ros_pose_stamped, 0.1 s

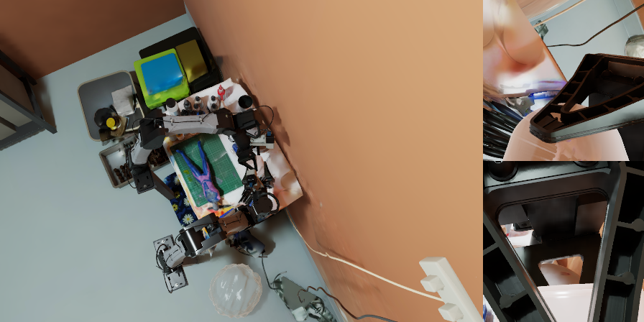R 451 2 163, 28 96 -3, 91 -25 33, 66. L 452 14 169, 21 -77 -61, -42 -63 66, 88. Camera 272 -289 1450, 10 25 -96, 93 -36 0
right_pose: {position: {x: 0.4509, y: 0.0018, z: 0.1630}, orientation: {x: -0.492, y: -0.520, z: -0.620, w: 0.320}}
right_gripper: {position: 0.0660}
left_pose: {position: {x: 0.4518, y: 0.0139, z: 0.1691}, orientation: {x: 0.884, y: -0.150, z: 0.186, w: 0.402}}
left_gripper: {position: 0.0881}

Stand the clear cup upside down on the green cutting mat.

right_gripper: {position: 0.0631}
left_pose: {position: {x: 0.4512, y: 0.0144, z: 0.1685}, orientation: {x: 0.886, y: -0.148, z: 0.184, w: 0.400}}
left_gripper: {position: 0.0875}
